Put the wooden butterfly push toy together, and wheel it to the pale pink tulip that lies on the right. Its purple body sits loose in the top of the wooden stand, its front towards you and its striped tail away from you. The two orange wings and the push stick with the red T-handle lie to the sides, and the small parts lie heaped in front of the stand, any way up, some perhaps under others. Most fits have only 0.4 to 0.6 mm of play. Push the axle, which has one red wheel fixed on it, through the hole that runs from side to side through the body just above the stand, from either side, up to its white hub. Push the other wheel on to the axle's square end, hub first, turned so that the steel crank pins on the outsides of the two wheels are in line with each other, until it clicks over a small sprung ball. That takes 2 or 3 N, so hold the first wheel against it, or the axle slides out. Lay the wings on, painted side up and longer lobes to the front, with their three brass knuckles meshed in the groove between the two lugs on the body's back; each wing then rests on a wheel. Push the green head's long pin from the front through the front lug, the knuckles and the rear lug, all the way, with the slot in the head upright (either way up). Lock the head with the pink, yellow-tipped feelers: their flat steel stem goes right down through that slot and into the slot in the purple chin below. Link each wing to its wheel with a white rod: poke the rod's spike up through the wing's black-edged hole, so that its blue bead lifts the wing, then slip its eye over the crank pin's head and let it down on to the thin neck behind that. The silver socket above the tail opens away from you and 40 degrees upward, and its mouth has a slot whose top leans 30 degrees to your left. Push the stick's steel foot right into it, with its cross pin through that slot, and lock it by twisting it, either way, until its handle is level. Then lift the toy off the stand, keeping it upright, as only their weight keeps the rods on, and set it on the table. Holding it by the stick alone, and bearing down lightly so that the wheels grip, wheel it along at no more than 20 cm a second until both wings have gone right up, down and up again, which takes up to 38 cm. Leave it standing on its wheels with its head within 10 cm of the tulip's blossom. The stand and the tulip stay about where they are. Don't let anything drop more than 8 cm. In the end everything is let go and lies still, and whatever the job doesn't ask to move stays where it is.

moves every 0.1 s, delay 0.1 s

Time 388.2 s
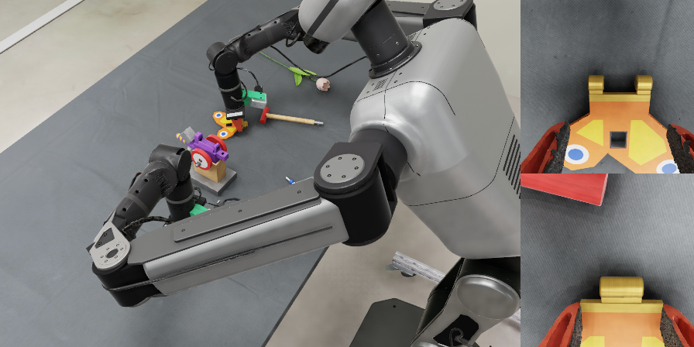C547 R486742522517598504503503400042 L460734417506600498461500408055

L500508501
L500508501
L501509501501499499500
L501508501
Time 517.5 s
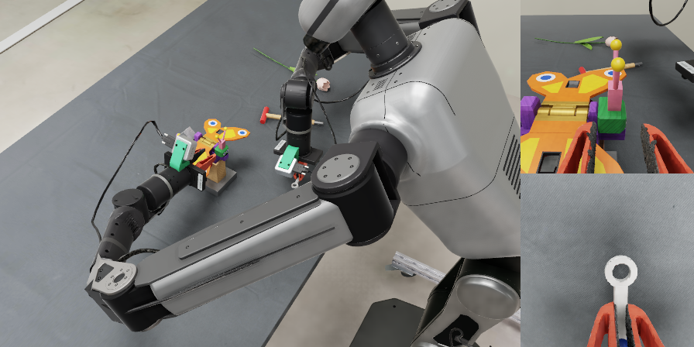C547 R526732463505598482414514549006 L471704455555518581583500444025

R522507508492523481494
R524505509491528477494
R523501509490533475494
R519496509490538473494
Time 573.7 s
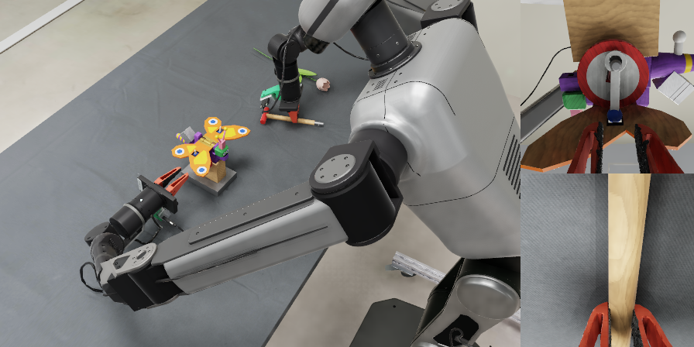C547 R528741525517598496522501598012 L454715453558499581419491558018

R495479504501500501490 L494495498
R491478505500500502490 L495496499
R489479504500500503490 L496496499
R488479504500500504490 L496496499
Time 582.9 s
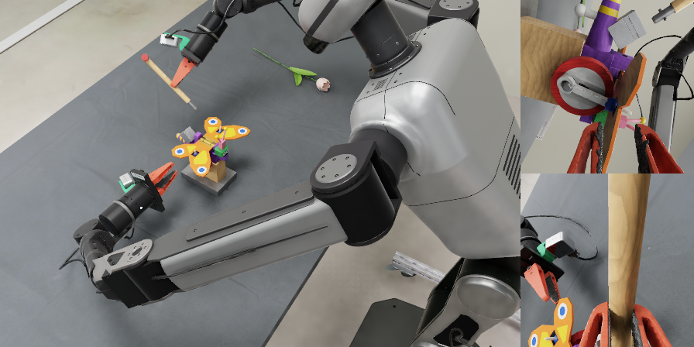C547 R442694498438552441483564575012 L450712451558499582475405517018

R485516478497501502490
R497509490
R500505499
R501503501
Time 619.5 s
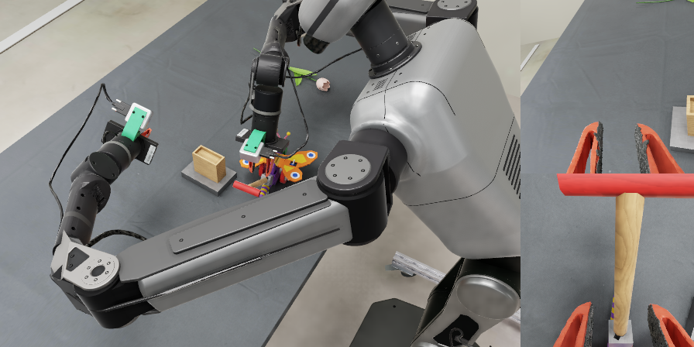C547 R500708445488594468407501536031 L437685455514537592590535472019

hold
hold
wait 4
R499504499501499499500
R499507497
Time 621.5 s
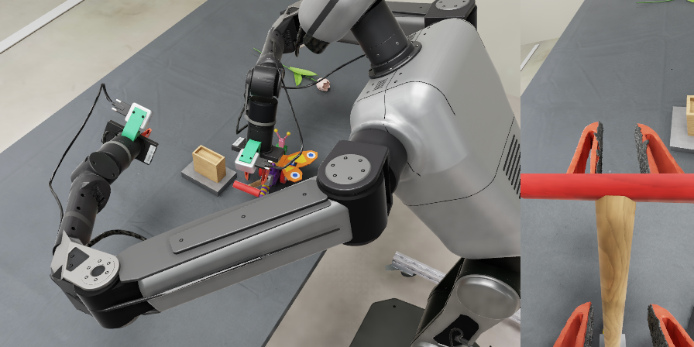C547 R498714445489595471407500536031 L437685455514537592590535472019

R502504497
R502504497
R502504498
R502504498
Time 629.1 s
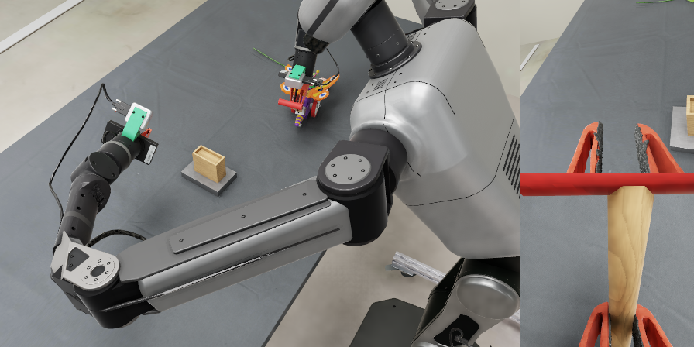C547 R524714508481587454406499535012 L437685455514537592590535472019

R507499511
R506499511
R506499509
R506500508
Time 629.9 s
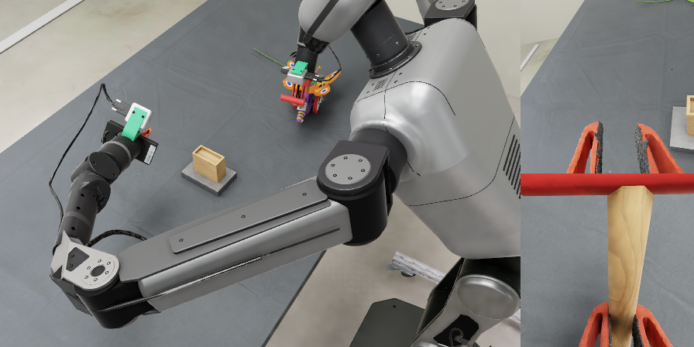C547 R525715512481587455407498536012 L437685455514537592590535472019

R506502505
R506502505
R506503505
R505503504
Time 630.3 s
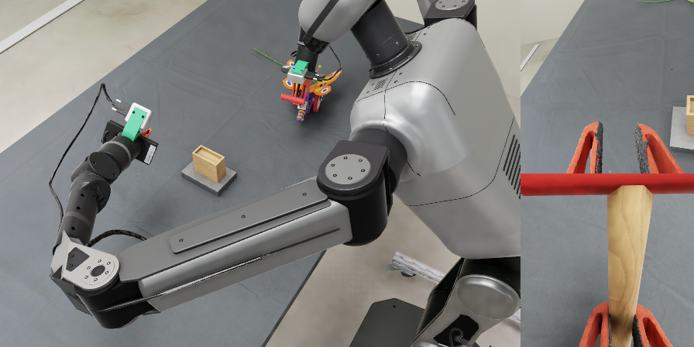C547 R525715513481587455407498536012 L437685455514537592590535472019

R505503504
R506502504499500498490
R506502505
R505502504
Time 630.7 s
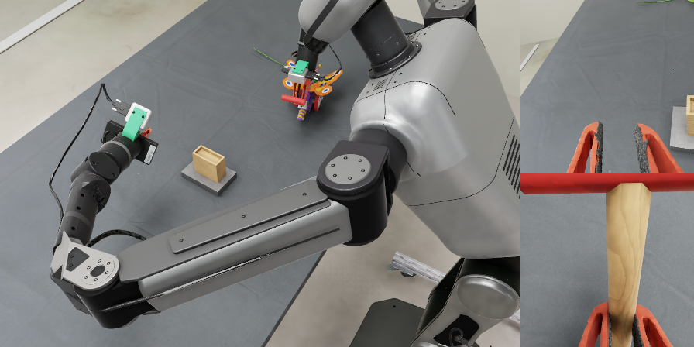C547 R526716514482587455406499535012 L437685455514537592590535472019

R505503504
R505502503
R505502504
R504501503
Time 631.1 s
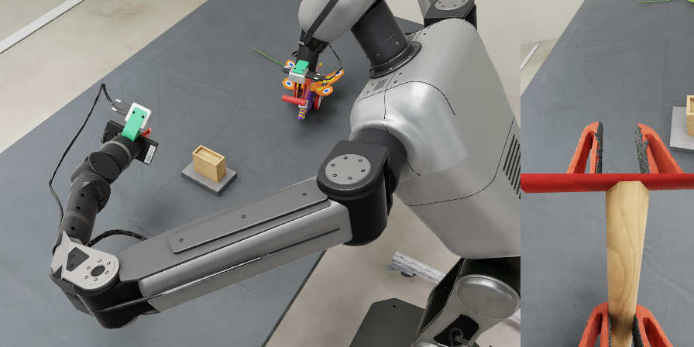C547 R526716515482587454406499535012 L437685455514537592590535472019

R504501502
R504501502
R504501502
R504501502
R503501501
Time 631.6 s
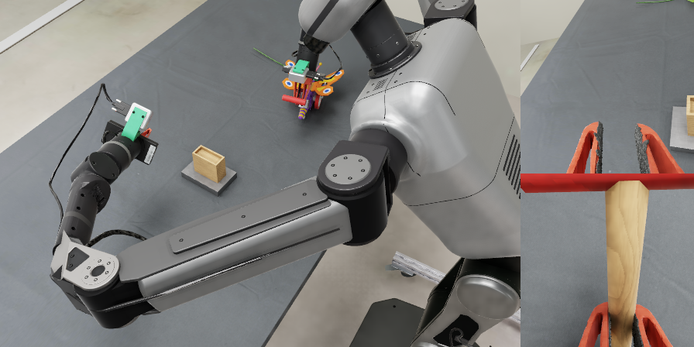C547 R526716516482587454407499536012 L437685455514537592590535472019

R503501500
R502501500
R502501500
hold
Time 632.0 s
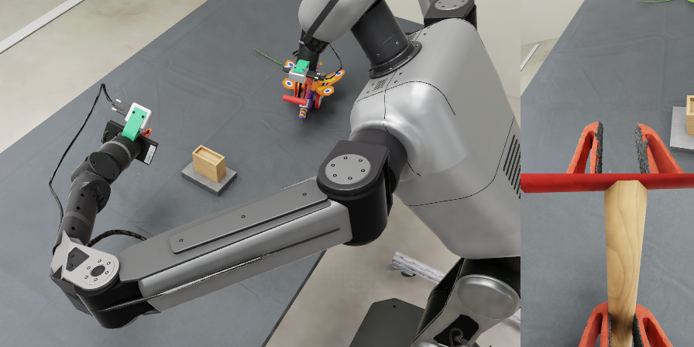C547 R527716516482587454407500536012 L437685455514537592590535472019

hold
R501500500500501500520
R501500500500501500520
R497499500500499502516
R492496501501499503500
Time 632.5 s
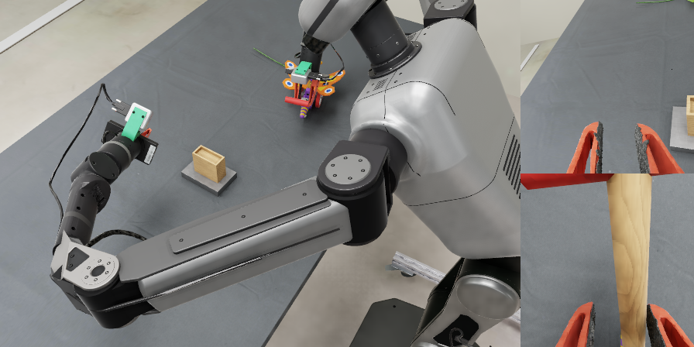C547 R529718516485587454407503537031 L437685455514537592590535472019

R493496500
R495497500
R496498501
R498493504
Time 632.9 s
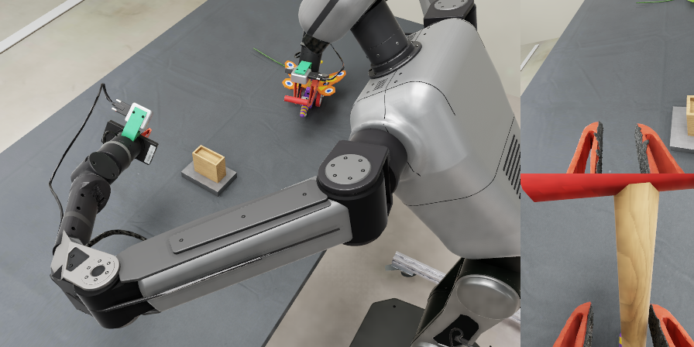C547 R529717516484587454407502537032 L437685455514537592590535472019

R500488506
R502486507
R503486508
R503486509
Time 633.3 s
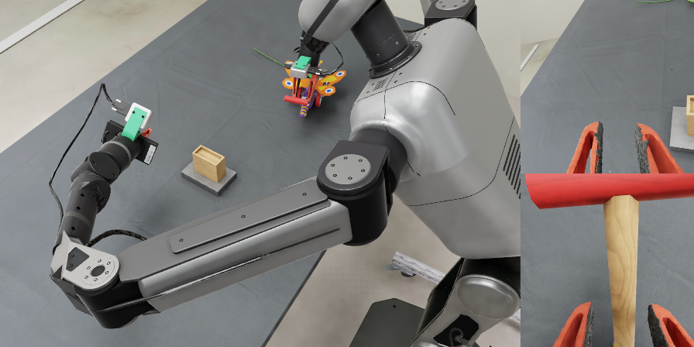C547 R529713518483587454407502537032 L437685455514537592590535472019

R503485508
R503485509
R502489507
R502490507
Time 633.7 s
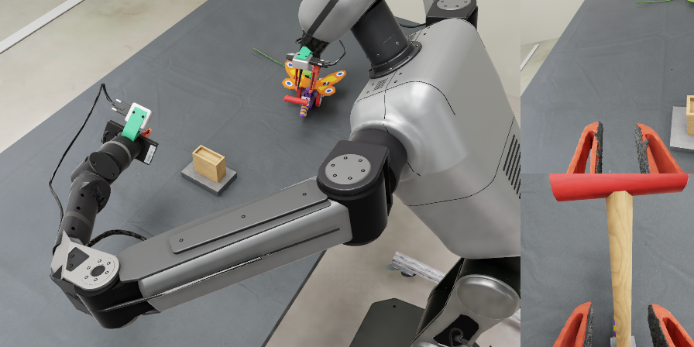C547 R529709520483587454407502537032 L437685455514537592590535472019

R503488506
R503490506
R501494504
R501498502
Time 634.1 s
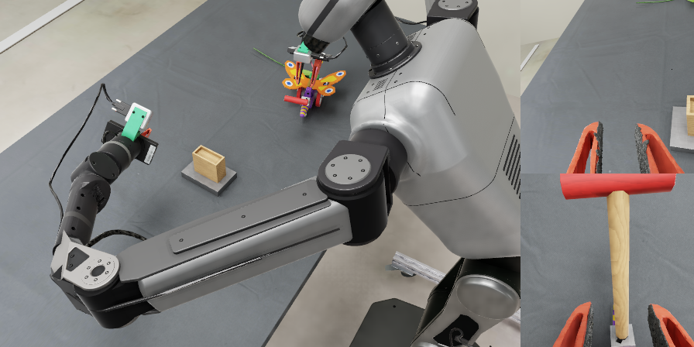C547 R530705521483587454407501537032 L437685455514537592590535472019

hold
hold
hold
hold
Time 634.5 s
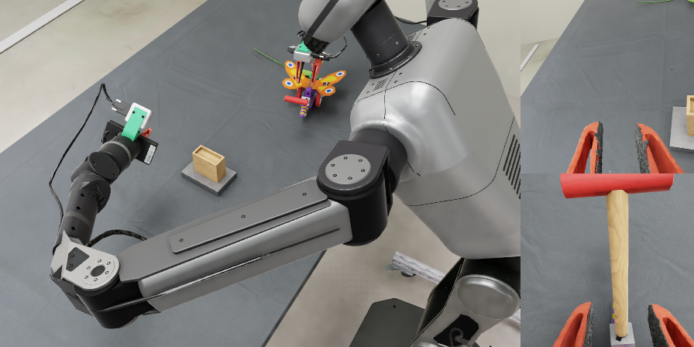C547 R530705521483587454407501537032 L437685455514537592590535472019

hold
hold
hold
hold
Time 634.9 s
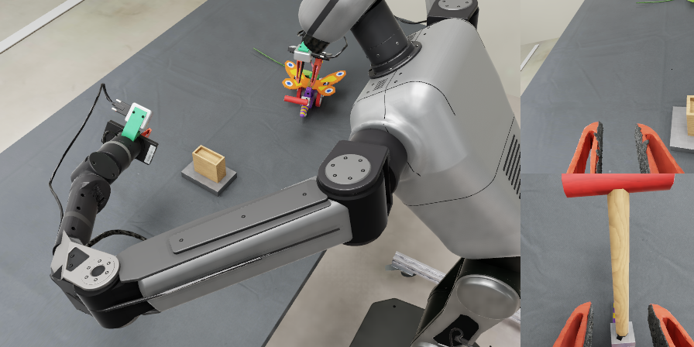C547 R530705522483587454407501537032 L437685455514537592590535472019

hold
hold
hold
hold
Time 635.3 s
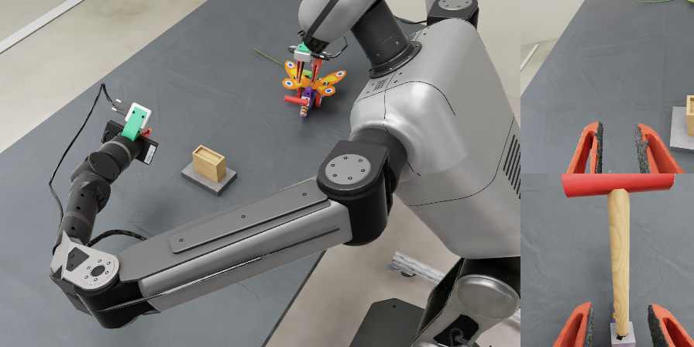C547 R530705522483587454407501537032 L437685455514537592590535472019

done
